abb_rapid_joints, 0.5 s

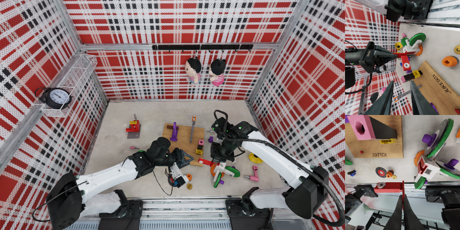R joints 32 77 68 -77 -13 46, 175 -147 177, -6 24 -97, -23 -95 -22, 4. L joints -52 67 39 -2 27 101, 161 -22 201, 12 -88 -45, -14 44 -89, 35. Camera -126 56 880, 64 0 -77, -1 -100 0
T_ROB_R: MoveAbsJ [32.2,76.6,68.2,-76.5,-13.4,45.6], vmax, fine, tool0;
T_ROB_R: g_MoveTo 4.1;
T_ROB_L: MoveAbsJ [-51.6,67.2,38.8,-2.0,26.5,101.0], vmax, fine, tool0;
T_ROB_L: g_MoveTo 35.2;

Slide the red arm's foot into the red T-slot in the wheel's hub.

T_ROB_R: MoveAbsJ [30.6,77.9,70.4,-81.0,-1.4,58.0], vmax, fine, tool0;
T_ROB_R: g_MoveTo 0.0;
T_ROB_L: MoveAbsJ [-48.6,62.0,38.7,-10.8,30.3,104.4], vmax, fine, tool0;
T_ROB_L: g_MoveTo 34.7;
